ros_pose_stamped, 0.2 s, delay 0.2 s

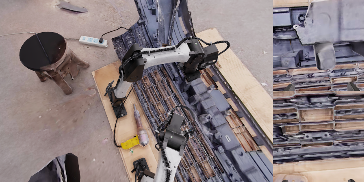R 166 -101 150, 20 -6 -98, -5 -100 5, 67. L 408 161 193, 24 -2 -97, -4 -100 1, 60. Camera 7 -81 888, 15 35 -92, 92 -38 0
right_pose: {position: {x: 0.1663, y: -0.1009, z: 0.1502}, orientation: {x: 0.994, y: -0.022, z: 0.102, w: 0.026}}
right_gripper: {position: 0.0672}
left_pose: {position: {x: 0.4081, y: 0.1606, z: 0.1929}, orientation: {x: 0.992, y: -0.020, z: 0.122, w: 0.007}}
left_gripper: {position: 0.0599}

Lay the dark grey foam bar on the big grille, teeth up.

right_pose: {position: {x: 0.2209, y: -0.1120, z: 0.1699}, orientation: {x: 0.994, y: 0.003, z: 0.112, w: 0.005}}
right_gripper: {position: 0.0681}
left_pose: {position: {x: 0.4091, y: 0.1585, z: 0.1900}, orientation: {x: 0.992, y: -0.017, z: 0.126, w: -0.003}}
left_gripper: {position: 0.0606}
